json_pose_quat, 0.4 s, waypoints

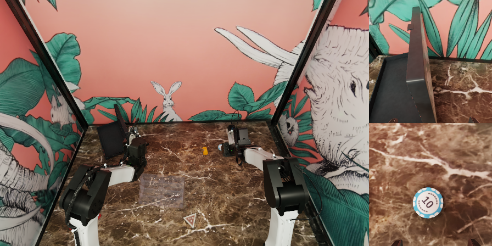R 508 -242 62, 64 15 -75, 13 -99 -8, 55. L 523 240 134, 89 39 -26, 35 -92 -20, 55. Camera -91 -18 893, 69 0 -73, -2 -100 -2
{"right": {"position": [0.508, -0.242, 0.062], "rotation": [0.062, -0.935, -0.047, -0.345], "gripper": 0.055}, "left": {"position": [0.523, 0.240, 0.134], "rotation": [0.185, -0.788, -0.083, -0.581], "gripper": 0.055}}

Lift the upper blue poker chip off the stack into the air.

{"right": {"position": [0.549, -0.228, 0.011], "rotation": [0.062, -0.935, -0.047, -0.346], "gripper": 0.054}, "left": {"gripper": 0.056}}
